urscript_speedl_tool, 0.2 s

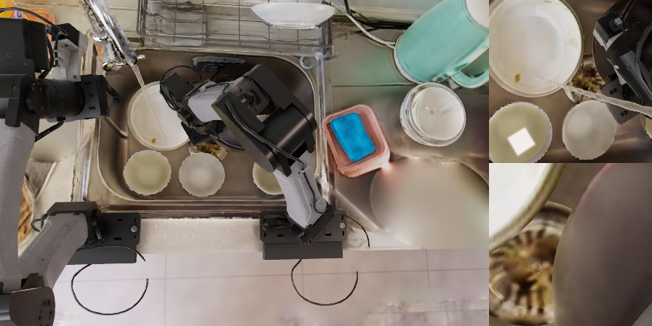R 22 935 259, 15 98 10, 84 -18 51, 9. L -175 656 232, 35 87 34, 93 -38 2, 40. Camera 1049, 12 98 18, 99 -12 0

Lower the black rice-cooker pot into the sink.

speedl(in_tool([-0.004, -0.009, 0.042, -0.01, 0.00, 0.01]), a=5) # right
rq_move(255) # right
speedl(in_tool([0.000, 0.000, 0.000, 0.00, 0.00, 0.00]), a=5) # left
rq_move(143) # left
